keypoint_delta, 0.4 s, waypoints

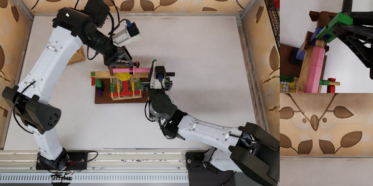R 52 604 316, -3 -2 100, 100 2 3, 9. L -38 592 324, 70 70 -13, 18 -36 -92, 27. Camera 856, 0 94 33, 100 0 0

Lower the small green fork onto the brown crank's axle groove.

R499507501509503501491502500 L500501500501497496500500504
